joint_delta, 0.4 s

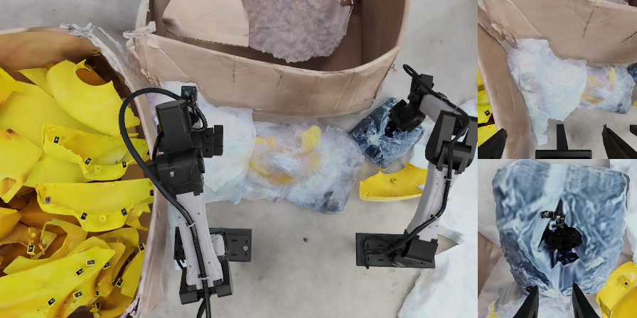R joints -11 157 102 -36 0 37, 442 -345 122, -1 1 -100, -74 -67 0, 31. L joints 13 76 98 -85 7 11, 268 305 617, 48 -1 -88, 0 -100 1, 92. Camera 58 195 1504, 17 1 -99, 3 -100 0

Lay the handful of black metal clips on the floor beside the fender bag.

R483559592469500553501
